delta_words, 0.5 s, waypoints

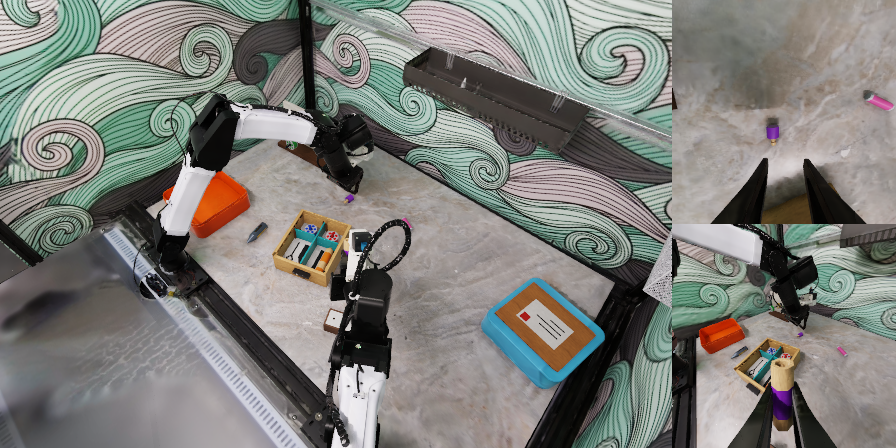R 24 613 427, -16 22 96, 98 10 15, 20. L 36 740 749, 28 94 19, 69 -6 -72, 39. Camera 821, 0 77 64, 100 0 0

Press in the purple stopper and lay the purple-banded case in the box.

R tipaway 0 close 11 L down 22 away 21 tipaway 2 ccw 1 tipleft 2 open 1
